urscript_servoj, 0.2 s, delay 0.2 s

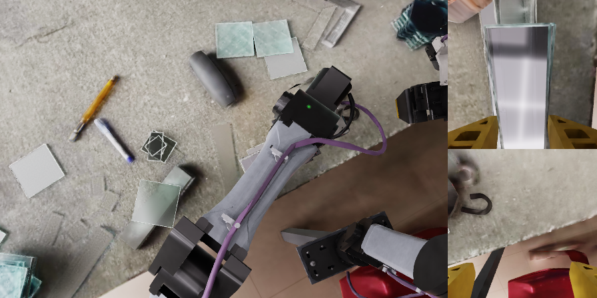R joints -48 83 71 -66 -9 -35, 212 -428 148, 24 -5 -97, -21 -98 0, 69. L joints -59 133 118 -67 4 29, 241 -191 67, 1 -16 -99, -100 -3 0, 33. Camera 149 -1 755, 19 -7 -98, -36 -93 0
servoj([-0.8447, 1.4564, 1.2383, -1.1514, -0.1531, -0.6114]) # right
rq_move(64) # right
servoj([-1.0236, 2.3168, 2.0602, -1.1742, 0.0749, 0.5064]) # left
rq_move(164) # left

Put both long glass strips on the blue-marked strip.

rq_move(63) # right
servoj([-1.0486, 2.4755, 2.2594, -1.2522, 0.0622, 0.4957]) # left
rq_move(255) # left
